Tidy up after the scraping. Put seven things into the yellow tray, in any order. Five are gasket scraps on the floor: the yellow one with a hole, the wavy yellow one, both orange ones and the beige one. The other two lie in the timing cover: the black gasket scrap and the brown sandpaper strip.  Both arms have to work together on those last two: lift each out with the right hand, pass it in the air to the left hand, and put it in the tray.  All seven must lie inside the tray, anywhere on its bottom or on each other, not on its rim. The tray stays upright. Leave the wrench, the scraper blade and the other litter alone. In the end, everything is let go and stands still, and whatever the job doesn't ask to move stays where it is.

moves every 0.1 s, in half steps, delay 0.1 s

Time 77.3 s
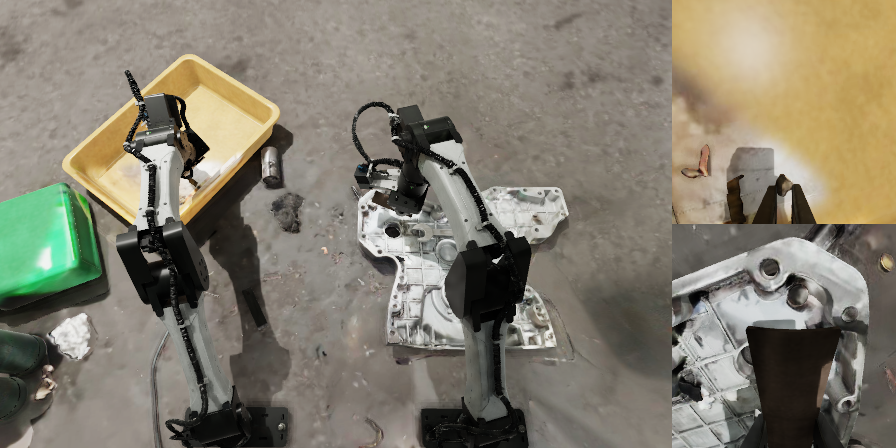C567 R536701342494600496533506594027 L415708378485589544572479567010

L504534520507504495515
L506526521507504495515
L506522521507504495512
L506522521507504495500
L506522521507504495500
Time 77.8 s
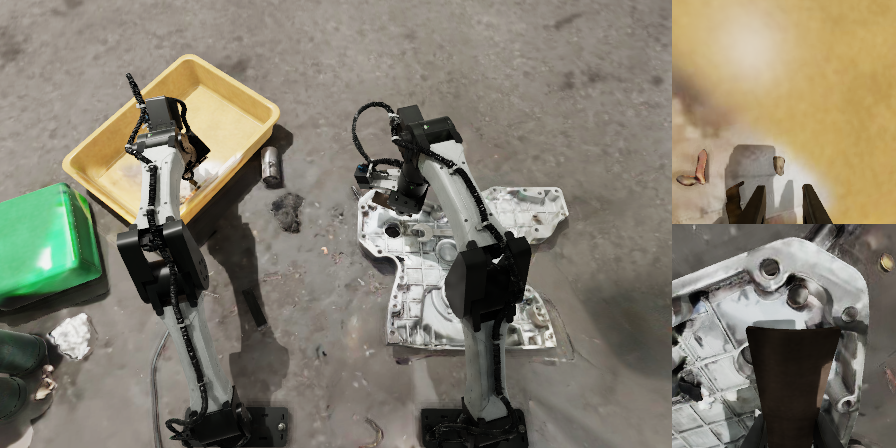C567 R536701342494600496533506594027 L414710378485589544572479567023

L504518516506504497500
L503508512506502497500
L501498508
L500498504
hold
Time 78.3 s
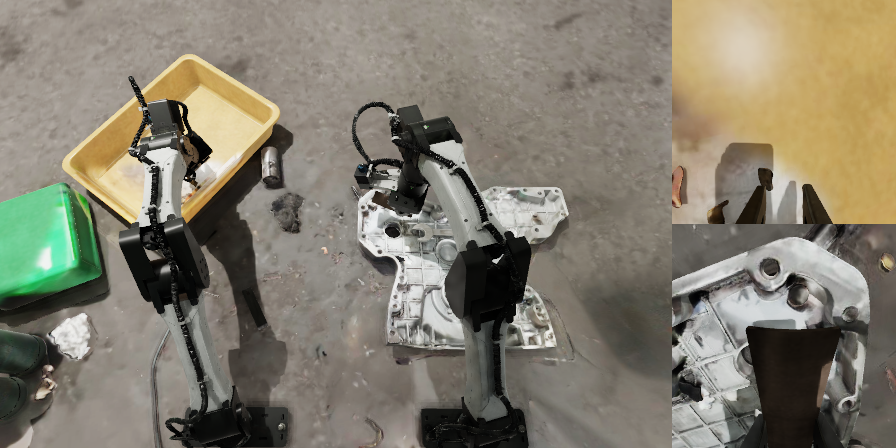C567 R536701342494600496533506594027 L415713381488588547572475565023

hold
L500500496
L500500496
hold
hold
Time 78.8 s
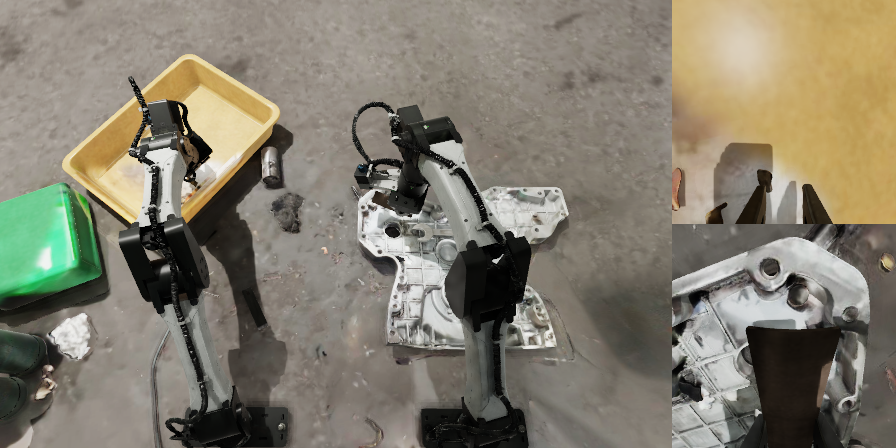C567 R536701342494600496533506594027 L415714381488588547572475565023

L500494498
L500494500
L500494500
L500494500
R486490497501502506490 L500470498
R474480494501504514490 L502444496
R463470492502506520490 L511418485502502500500
R456460494504508524490 L522396478504504498500
R458460494504508522490 L527398474504506498500
